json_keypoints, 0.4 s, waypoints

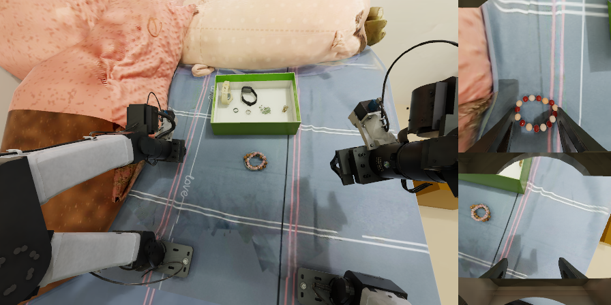R 266 -214 151, 36 14 -92, 33 -94 -2, 82. L 302 264 15, 41 0 -91, 2 -100 0, 62. Camera 64 -5 565, 41 15 -90, 17 -98 -8
{"right": {"points": [223.2, -230.7, 261.3, 249.2, -165.8, 151.3, 283.1, -261.5, 149.7]}, "left": {"points": [252.8, 263.0, 124.2, 302.5, 222.7, 14.8, 300.8, 304.3, 14.4]}}

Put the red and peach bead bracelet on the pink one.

{"right": {"points": [223.3, -230.8, 261.5, 249.2, -165.8, 151.5, 283.2, -261.9, 150.0]}, "left": {"points": [250.8, 258.6, 168.6, 296.6, 218.1, 58.5, 296.9, 295.1, 57.2]}}
